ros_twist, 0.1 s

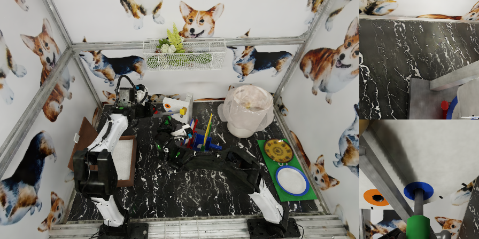R 418 118 218, 100 -3 -5, -5 -13 -99, 18. L 482 185 236, 62 -51 -59, -28 -85 44, 14. Camera -128 69 894, 63 -1 -77, -3 -100 -1

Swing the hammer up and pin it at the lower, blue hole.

right_twist: {linear: {x: -0.001, y: 0.001, z: 0.004}, angular: {x: 0.00, y: 0.02, z: 0.05}}
right_gripper: {position: 0.000}
left_twist: {linear: {x: -0.001, y: 0.003, z: 0.003}, angular: {x: 0.07, y: 0.00, z: 0.01}}
left_gripper: {position: 0.000}
